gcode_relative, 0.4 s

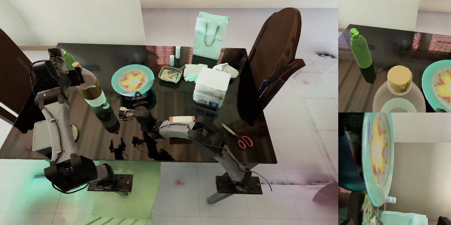R 385 187 163, 94 31 -14, 13 5 99, 78. L 378 441 372, 90 17 -40, 18 -98 0, 72. Camera -162 10 923, 52 2 -85, 2 -100 -1

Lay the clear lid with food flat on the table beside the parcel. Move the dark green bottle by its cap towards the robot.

T1 G91 G1 X22.1 Y9.2 Z-32.7 A1.5 B-4.3 C0.1 S77.5
T2 G91 G1 X20.3 Y5.1 Z-10.9 A0.5 B-4.1 C0.1 S71.2
